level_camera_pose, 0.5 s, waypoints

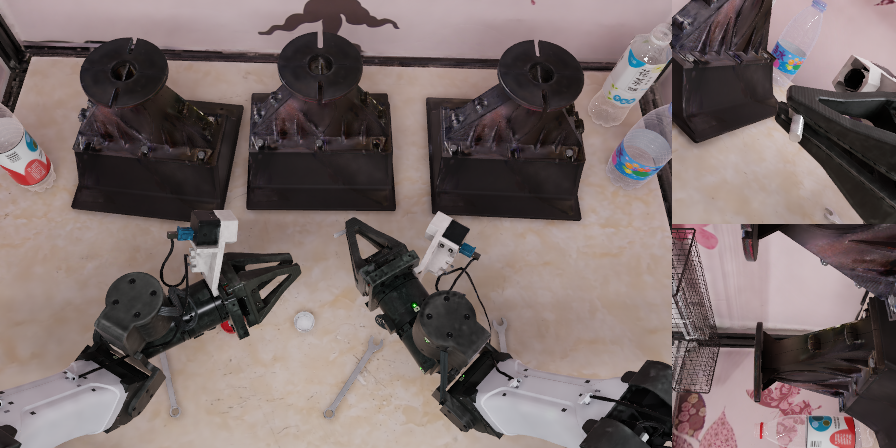R 36 682 319, -52 1 85, 4 100 1, 8. L -50 694 274, 87 6 48, 44 -51 -74, 19. Camera 873, 2 90 43, 100 -2 0
R509670330448501585504600501008 L487673319587506548544449426019

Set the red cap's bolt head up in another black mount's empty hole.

R521679345476518596570571504000 L480681314581539544559449438020
